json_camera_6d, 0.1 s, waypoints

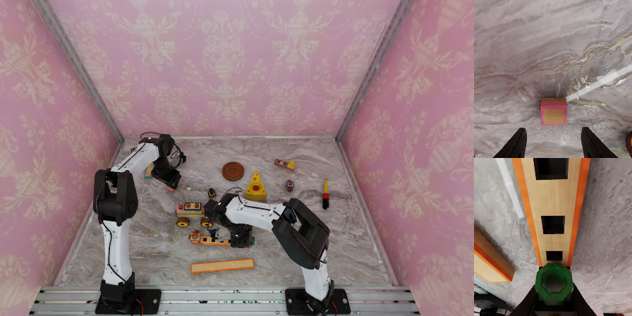R 40 304 833, 32 61 72, 7 -77 63, 29. L -293 113 987, 1 64 77, 84 41 -35, 56. Camera 872, -1 -64 -77
{"right": {"position": [0.040, 0.304, 0.833], "rotation": [-0.945, 0.154, 0.288, 0.066, -0.774, 0.630], "gripper": 0.029}, "left": {"position": [-0.293, 0.113, 0.987], "rotation": [0.539, -0.647, 0.539, 0.842, 0.410, -0.351], "gripper": 0.056}}

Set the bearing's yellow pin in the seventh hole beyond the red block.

{"right": {"position": [0.040, 0.304, 0.834], "rotation": [-0.947, 0.149, 0.284, 0.071, -0.765, 0.640], "gripper": 0.054}, "left": {"position": [-0.294, 0.113, 0.987], "rotation": [0.540, -0.645, 0.541, 0.842, 0.411, -0.350], "gripper": 0.057}}
